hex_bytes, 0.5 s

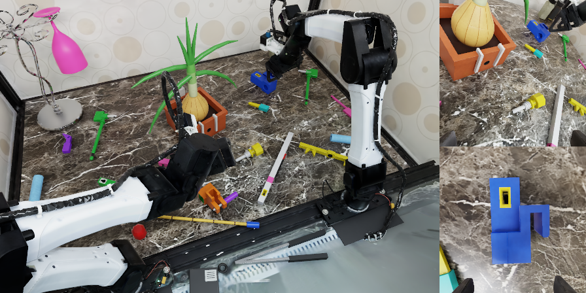R 197 645 836, -21 94 28, 76 -2 65, 69. L -26 568 448, 23 46 86, 90 -43 -1, 95. Camera 730, 0 78 62, 100 0 0

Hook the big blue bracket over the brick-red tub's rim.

8008058027F880580648879095E80673978E79E000
